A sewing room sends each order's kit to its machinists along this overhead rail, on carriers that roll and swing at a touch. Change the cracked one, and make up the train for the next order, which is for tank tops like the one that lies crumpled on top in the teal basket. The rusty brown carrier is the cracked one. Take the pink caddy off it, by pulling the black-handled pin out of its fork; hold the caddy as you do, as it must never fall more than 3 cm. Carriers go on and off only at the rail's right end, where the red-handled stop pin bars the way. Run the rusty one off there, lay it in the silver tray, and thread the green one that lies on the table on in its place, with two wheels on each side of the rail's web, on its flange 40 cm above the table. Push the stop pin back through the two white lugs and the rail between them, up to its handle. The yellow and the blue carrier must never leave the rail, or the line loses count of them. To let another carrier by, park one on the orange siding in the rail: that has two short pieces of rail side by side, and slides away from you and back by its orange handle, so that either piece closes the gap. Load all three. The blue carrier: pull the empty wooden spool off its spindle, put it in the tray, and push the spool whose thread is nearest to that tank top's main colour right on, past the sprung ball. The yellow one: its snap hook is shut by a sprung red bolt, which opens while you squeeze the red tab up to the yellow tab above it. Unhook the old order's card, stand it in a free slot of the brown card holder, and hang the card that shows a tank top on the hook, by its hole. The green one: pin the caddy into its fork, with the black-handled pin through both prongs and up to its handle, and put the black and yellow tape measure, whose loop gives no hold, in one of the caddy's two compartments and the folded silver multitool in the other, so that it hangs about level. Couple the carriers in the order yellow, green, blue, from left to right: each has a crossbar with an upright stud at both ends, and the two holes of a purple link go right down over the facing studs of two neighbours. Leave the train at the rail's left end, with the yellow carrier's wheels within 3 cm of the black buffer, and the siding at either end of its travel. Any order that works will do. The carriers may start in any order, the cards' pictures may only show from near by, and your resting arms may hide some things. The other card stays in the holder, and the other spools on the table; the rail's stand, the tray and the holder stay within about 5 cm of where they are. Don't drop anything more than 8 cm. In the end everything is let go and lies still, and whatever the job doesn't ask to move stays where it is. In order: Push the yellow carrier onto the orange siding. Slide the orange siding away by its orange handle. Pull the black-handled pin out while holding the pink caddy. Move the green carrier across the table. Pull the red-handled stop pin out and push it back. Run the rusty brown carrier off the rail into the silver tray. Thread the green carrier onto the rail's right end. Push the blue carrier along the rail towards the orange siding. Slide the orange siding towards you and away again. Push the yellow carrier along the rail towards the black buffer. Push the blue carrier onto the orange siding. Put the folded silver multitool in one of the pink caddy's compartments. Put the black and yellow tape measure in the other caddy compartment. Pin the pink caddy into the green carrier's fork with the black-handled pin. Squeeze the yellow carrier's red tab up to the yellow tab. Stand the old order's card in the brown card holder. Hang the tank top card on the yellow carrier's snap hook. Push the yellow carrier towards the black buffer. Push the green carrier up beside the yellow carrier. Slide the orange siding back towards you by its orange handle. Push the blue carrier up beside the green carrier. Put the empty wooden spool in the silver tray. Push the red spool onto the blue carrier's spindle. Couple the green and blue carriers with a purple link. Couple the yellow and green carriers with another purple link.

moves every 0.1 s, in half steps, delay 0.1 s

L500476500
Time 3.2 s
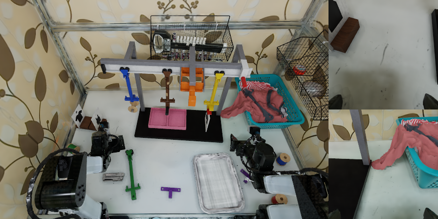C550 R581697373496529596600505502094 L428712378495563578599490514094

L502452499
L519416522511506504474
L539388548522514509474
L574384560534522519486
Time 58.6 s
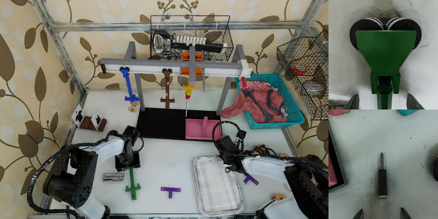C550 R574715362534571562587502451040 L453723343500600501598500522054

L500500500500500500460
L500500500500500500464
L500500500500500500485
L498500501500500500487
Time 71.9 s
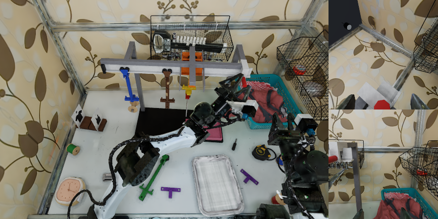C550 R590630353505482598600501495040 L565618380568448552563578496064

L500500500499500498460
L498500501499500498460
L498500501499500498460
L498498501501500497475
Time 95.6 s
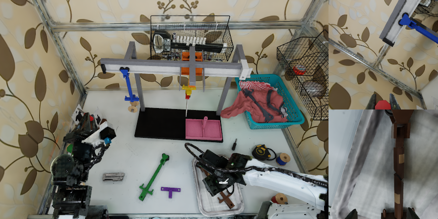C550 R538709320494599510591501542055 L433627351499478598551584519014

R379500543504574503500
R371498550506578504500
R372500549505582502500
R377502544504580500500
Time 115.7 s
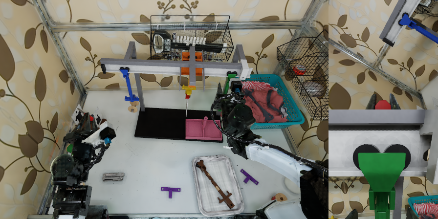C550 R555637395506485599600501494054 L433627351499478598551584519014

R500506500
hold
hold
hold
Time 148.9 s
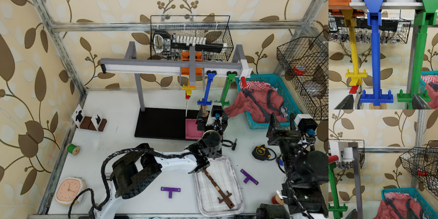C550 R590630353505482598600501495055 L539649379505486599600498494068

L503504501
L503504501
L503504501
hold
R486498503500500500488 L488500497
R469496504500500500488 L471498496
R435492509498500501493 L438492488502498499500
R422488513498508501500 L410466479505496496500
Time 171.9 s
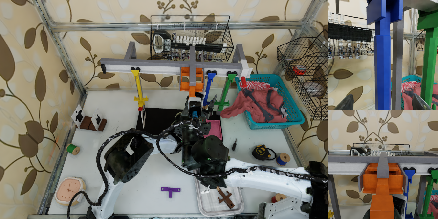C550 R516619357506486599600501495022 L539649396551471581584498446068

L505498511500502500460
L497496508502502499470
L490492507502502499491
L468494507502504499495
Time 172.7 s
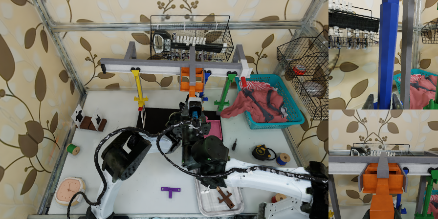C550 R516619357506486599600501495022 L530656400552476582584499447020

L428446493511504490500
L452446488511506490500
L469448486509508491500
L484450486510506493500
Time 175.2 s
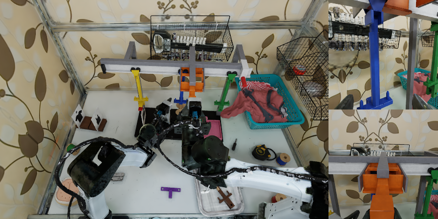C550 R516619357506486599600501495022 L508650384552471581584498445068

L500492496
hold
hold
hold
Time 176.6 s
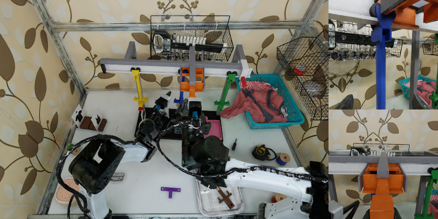C550 R516619357506486599600501495022 L509645389552466579583497444068

L529528550492502506500
L526528549492500506500
L526528549492500506500
L523530547492500506500
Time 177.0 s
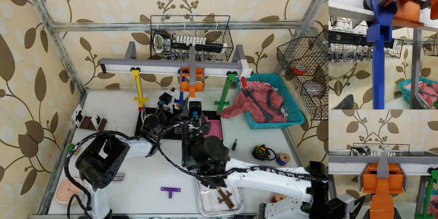C550 R516619357506486599600501495022 L512645394552466578583497444068

L522532545492500506500
L515532535493500508500
L509532527493498508500
L508530521495498507460
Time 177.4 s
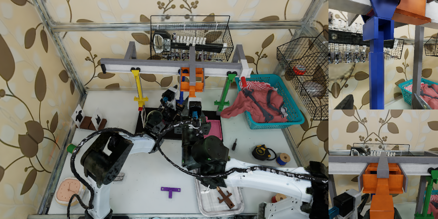C550 R516619357506486599600501495022 L514645397552467578583497444068

L509528518495498507460
L528528516494498505470
L545528514494498505491
L556526515494498505495
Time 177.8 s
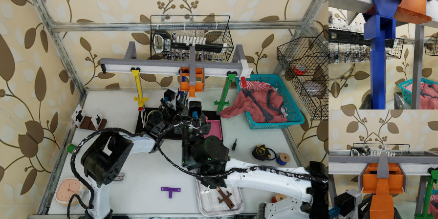C550 R516619357506486599600501495022 L516645397552467578583497444020

L563528511495498507500
L545530514495496509500
L525532519495494509500
L509532522495494509500
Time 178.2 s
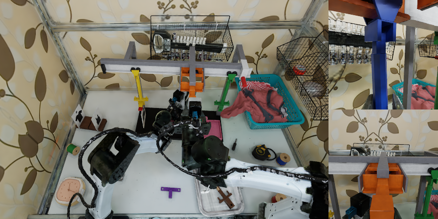C550 R516619357506486599600501495022 L524645395554466577581496442020

L504530522495494507500
L504530522495494507540
L506528522495494507540
L498526510496496506530
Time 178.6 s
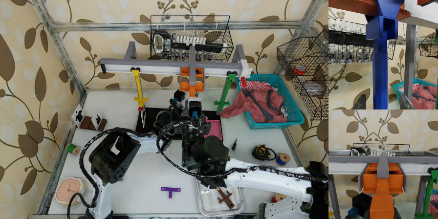C550 R516619357506486599600501495022 L524646397553467578582497443059

L491518495498496505509
L484508481499498503505
L478506473
L472494465
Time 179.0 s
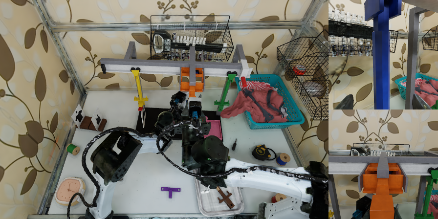C550 R516619357506486599600501495022 L523653397553473580583498444068

L469472459506500495500
L460454446509500491500
L455450435513500489500
L454454429511500490500
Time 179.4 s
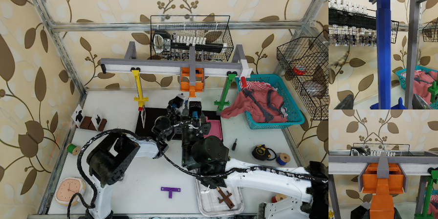C550 R516619357506486599600501495022 L520655393553476581583499445068

L457456430509500491500
L468460449510500493500
L480460468510500493500
L487466482510500493500
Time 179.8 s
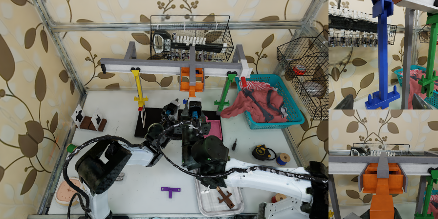C550 R516619357506486599600501495022 L515652385553474581583499445068

L490474485506502495500
L490474485505502493500
L490474485506502495500
L491474486506502495500
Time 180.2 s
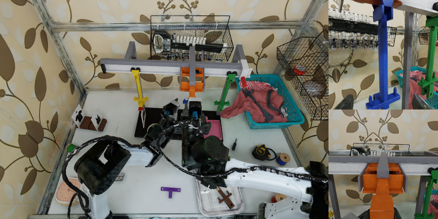C550 R516619357506486599600501495022 L514652384553473581584499445068

L495478489506502495500
L497488495
hold
L500506500
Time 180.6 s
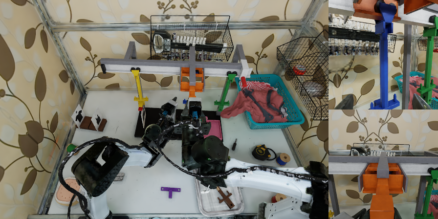C550 R516619357506486599600501495022 L513648383552469580583498445068

L501506502
L501504502
L503504501
L503504501
L503504501
L501504502
L503504501
L503504501
L503504501
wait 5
L512502512
L523504524496500502500
L526502536
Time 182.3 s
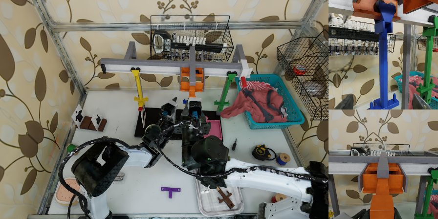C550 R516619357506486599600501495022 L514648384552469580583498445068

L525506541
L524510540
L526512536
L525512537
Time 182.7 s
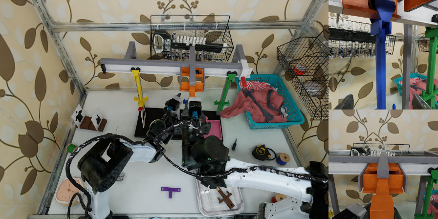C550 R516619357506486599600501495022 L519647388553469579583498444068

L523510538496502500500
L521508539
L521510539
L521510539
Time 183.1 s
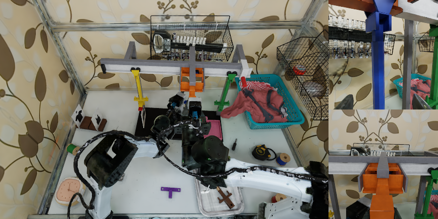C550 R516619357506486599600501495022 L522647393553469579582498443068

L520508537
L517510534
L512510530
L508512521496498502460
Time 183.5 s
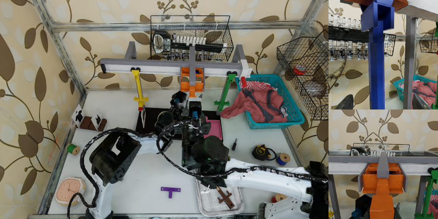C550 R516619357506486599600501495022 L525647397553469579582498443068

L503512516496498502460
L497512512498498501470
L495510512498498501491
L472510511498498501495
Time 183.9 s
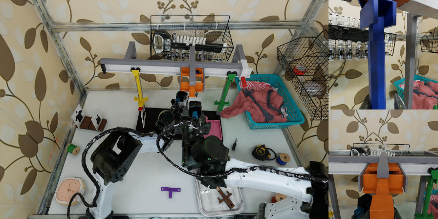C550 R516619357506486599600501495022 L525647397553469579582498443021

L452510512
L453510509
L462496503
L482482495
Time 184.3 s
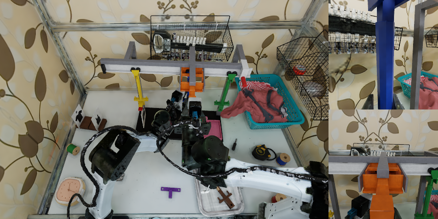C550 R516619357506486599600501495022 L519652400553472580583499445020

L491478491
L491476491505500496540
L491476491505498496540
L489476487505498496530
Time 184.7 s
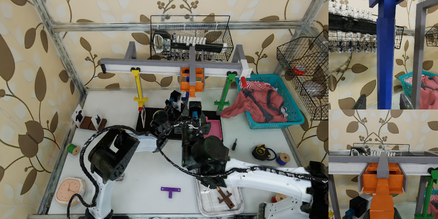C550 R516619357506486599600501495022 L519652400554472580583499444059

L487476482505498496509
L483476475504498494505
L481476469504498494500
L476476465505498496500
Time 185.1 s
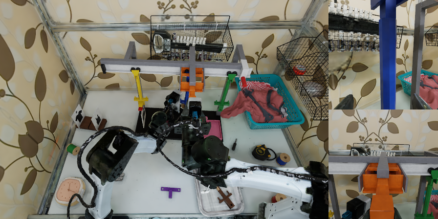C550 R516619357506486599600501495022 L517652397554473580583499444068

L474476464505498496500
L467476454506496495500
L460476446506496495500
L458478440506498495500
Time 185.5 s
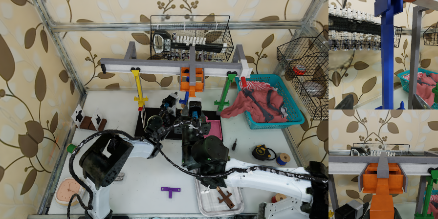C550 R516619357506486599600501495022 L513652391554474580583499444068

L455474440506498495500
L468474458506498495500
L481476476506498495500
L494480492505498496500
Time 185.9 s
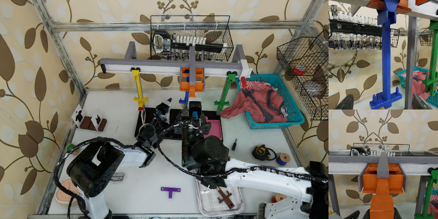C550 R516619357506486599600501495022 L508650384553472580583498444068

L498490496
L498492496
L498492496
L496492497
L495492498
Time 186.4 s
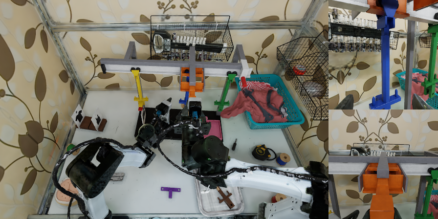C550 R516619357506486599600501495022 L508650383553471580583498444068

L495494498
L497496499
hold
hold
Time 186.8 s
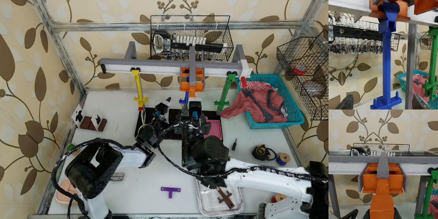C550 R516619357506486599600501495022 L507649383552470580583498445068

hold
R501496506
R500494513
R498494523
R499494534
R500494545
R499494558
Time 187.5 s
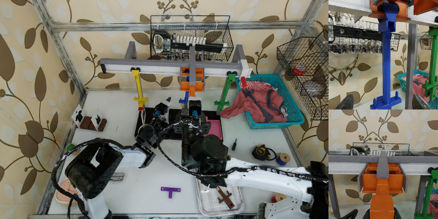C550 R516619359506487599600501494023 L507649383552470580583498445068

R500494564
R501494566
R500494564
R500494564
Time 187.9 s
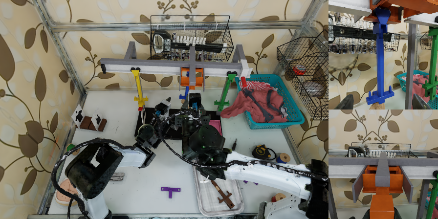C550 R516619366506487599600501494023 L507649383552470580583498445068

R501494566
R501494566
R501494562
R498494556
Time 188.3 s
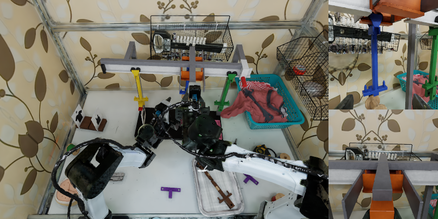C550 R517619373506487599600501494022 L507649383552470580583498445068

R499494547
R500494540
R501496529
R503498521503502501500
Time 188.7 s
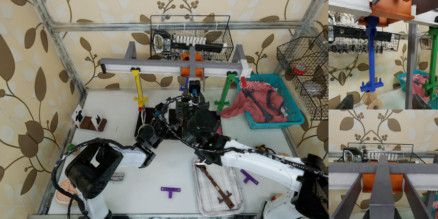C550 R517619376506487599600501494023 L507649383552470580583498445068

R503498521
R503498521
R503498521
R503498521
R503498521
R502498519
R503498514
R501498506
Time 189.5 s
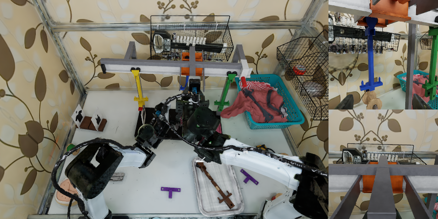C550 R517619378506486599600501494023 L507649383552470580583498445068

hold
hold
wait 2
R500498500
R500498500500502500521
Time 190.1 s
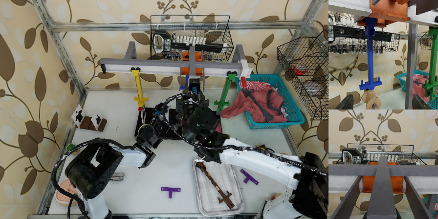C550 R517619378506486599600501494023 L507649383552470580583498445068

R500498500500502500521
R497502499500500500513
R491512495
R491512495
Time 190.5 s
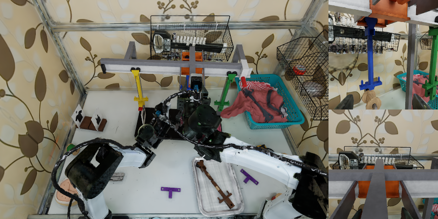C550 R519617379508485598600502492042 L507649383552470580583498445068

R492512497
R495512498
R495512498
R495512498
R495512498
R496510500
R497506499
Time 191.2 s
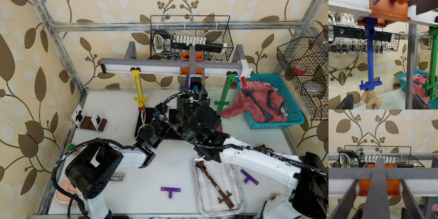C550 R518618379508485599600501492042 L507649383552470580583498445068

R498504501
hold
hold
hold
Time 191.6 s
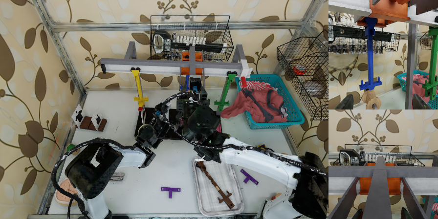C550 R518619379508486599600500492042 L507649383552470580583498445068

R501504493 L482496495500496500500
R502506486 L466492490500492500500
R501506475 L428482475498482501500
R505494469 L398464463497474499500
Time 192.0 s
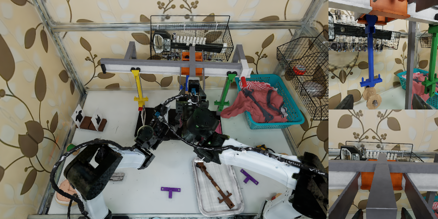C550 R517622377506488599600498493042 L505650381552472581584498446068

R510484462503502507500 L362452454497464499500
R517478456505504506500 L340452451496458500500
R521476439506506508500 L331466451490454503500
R523478424506506508500 L334480452485454505500
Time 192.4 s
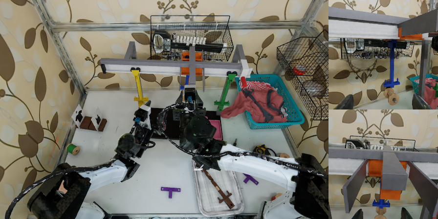C550 R515625372505488599600497494042 L481637370536468588592496461068

R560510451504514509526 L338492454480454510500
R599538485504522509526 L341504457477454511500
R635562526504526509514 L345516460470454512500
R644564545507524510500 L349524460468456511500
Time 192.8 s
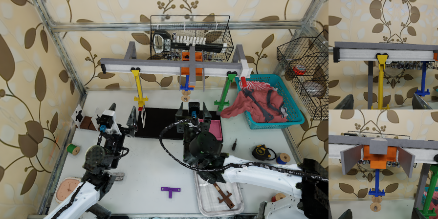C550 R524635367511489599599495488068 L453626359512465593599495485068

R633556549511518513500 L366530467465462510500
R616548546514510515500 L380516469468470507500
R589534541514504515500 L422516480473484504500
R572524538514500515500 L453516485479494502500
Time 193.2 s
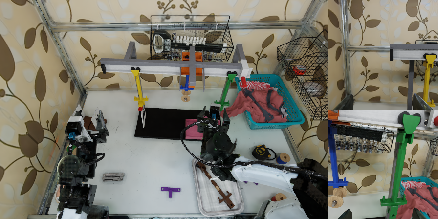C550 R546650375525490596597493475068 L428624351487472595599499513068

R542502542513496514500 L488518495484506499500
R524492544512494510500 L504510498489508496500
R508484545511494508500 L508498498495508498500
R503476543511494508500 L506488495499506498500
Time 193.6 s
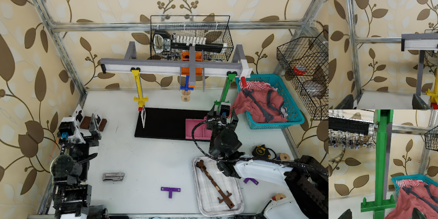C550 R553655382526490596596496474068 L426629352488480597599500512068

R503468543511494508500 L504484494
R506466544512494507500 L502482495
R506468544510496506500 L502484495
R505474547509496505500 L501490497
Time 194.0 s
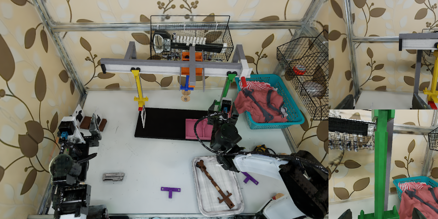C550 R555654388525489596597498474068 L427627351490480597599500510068

R504474545507496505500
R506476544506496504500
R504476536506496504500
R503478530506496504500
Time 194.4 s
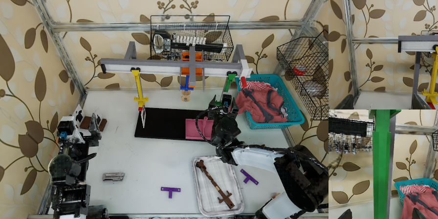C550 R556653394525488596597499475068 L427627351490480597600499510068

R501478520506496504460
R500478513505498502460
R495476509506498504470
R492476506508496503491
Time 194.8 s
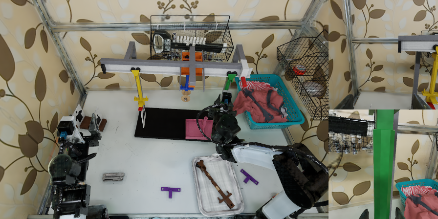C550 R556653395524488596597499476025 L427627351490480597600499510068

R486478507506494504495
R479478508506492504500
R472476507508490503500
R466474508508488503500
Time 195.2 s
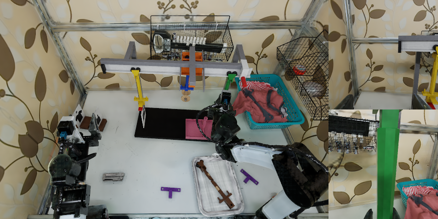C550 R555654396523489597597499477020 L427627351490480597600499510068

R461474508508488503500
R463472507508488503500
R463472507506488504500
R463474507506488504500
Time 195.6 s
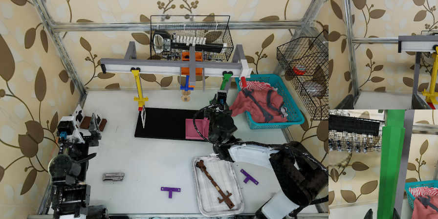C550 R549654396517489598598499482020 L427627351490480597600499510068

R463474507506488504500
R461476508506488504500
R463478507506488504500
R463478507506488504500
